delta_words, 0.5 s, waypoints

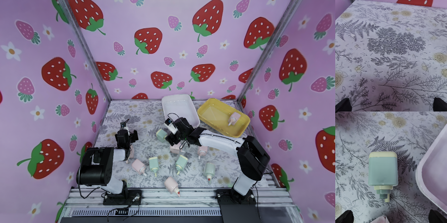R 20 760 443, -50 73 47, 67 -2 74, 84. L -281 819 490, -17 50 85, 98 0 20, 90. Camera 889, 0 77 64, 100 1 0

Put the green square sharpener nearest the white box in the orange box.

R left 23 down 20 away 5 ccw 2 open 1 L right 0
